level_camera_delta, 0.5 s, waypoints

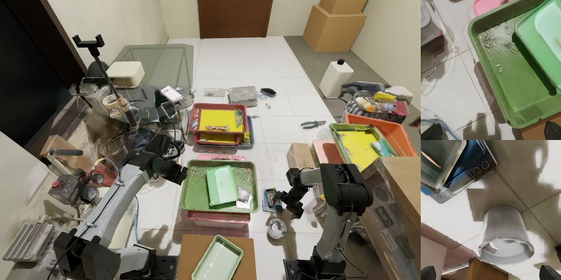R 331 918 311, -23 95 -23, 74 2 -68, 92. L -163 637 379, 19 90 38, 89 0 -45, 91. Camera 1041, -2 76 65, 100 3 0

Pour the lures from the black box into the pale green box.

R503506548517455487501 L500500500500500500501
